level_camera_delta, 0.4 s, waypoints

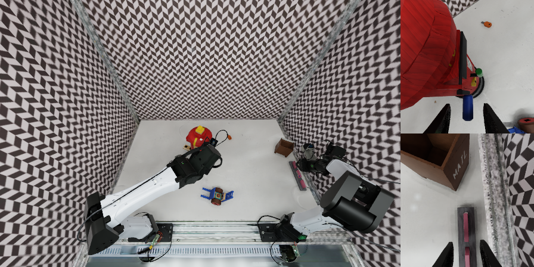R 570 728 356, 3 87 49, 100 -1 -3, 33. L 13 575 325, 17 68 71, 85 26 -46, 39. Camera 797, -1 78 63, 100 1 0

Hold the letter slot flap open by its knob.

R500500500500500500499 L501505501499500501499
